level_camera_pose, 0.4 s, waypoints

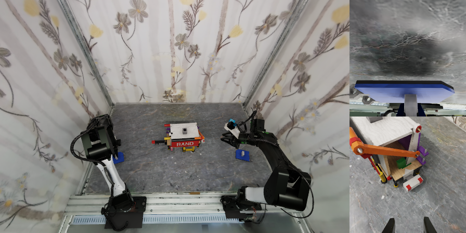R 295 717 439, -71 58 40, 49 -1 87, 30. L -355 839 376, 16 86 -48, 94 1 33, 12. Camera 893, 1 77 64, 100 -1 0
R574679360429558540549499587030 L411710344516586452594501533012

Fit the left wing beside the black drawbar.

L425700353528594482594469487000
